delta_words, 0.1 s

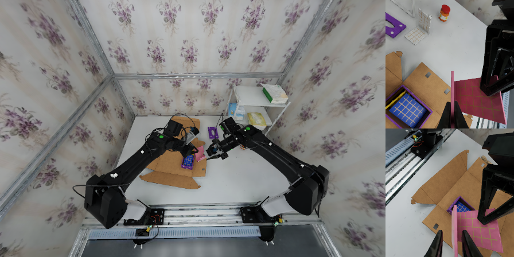R 77 566 289, -73 67 -15, -44 -29 85, 25. L 21 576 326, 75 65 10, 43 -37 -82, 3. Camera 788, 0 77 64, 100 -1 0

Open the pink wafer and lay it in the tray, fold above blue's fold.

R right 0 open 1 L left 2 near 7 tipnear 1 cw 1 close 3
